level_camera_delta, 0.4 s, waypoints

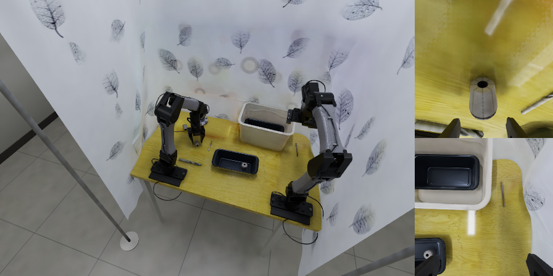R 445 688 738, 14 89 43, 96 -1 -29, 92. L -59 953 857, 6 96 -27, 98 0 19, 50. Camera 998, 0 73 68, 100 0 0

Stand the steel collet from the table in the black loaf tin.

R500500500 L500491502548493511501
